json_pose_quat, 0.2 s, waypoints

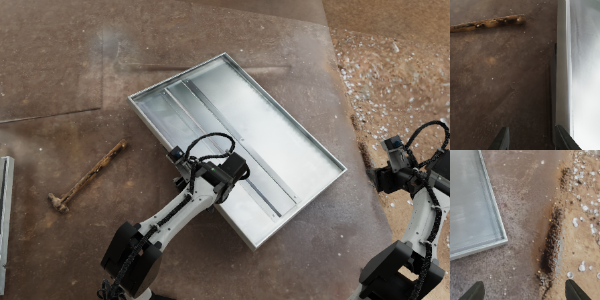R 501 -358 140, 53 37 -76, 57 -82 -1, 69. L 347 192 153, 32 66 -68, 86 -51 -9, 40. Camera 53 1 1081, 39 9 -91, 22 -98 0
{"right": {"position": [0.501, -0.358, 0.140], "rotation": [0.106, -0.897, -0.277, -0.327], "gripper": 0.069}, "left": {"position": [0.347, 0.192, 0.153], "rotation": [0.233, -0.806, -0.438, -0.323], "gripper": 0.040}}

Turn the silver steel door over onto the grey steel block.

{"right": {"rotation": [0.105, -0.900, -0.273, -0.324], "gripper": 0.070}, "left": {"position": [0.312, 0.218, 0.209], "rotation": [0.193, -0.773, -0.451, -0.403]}}
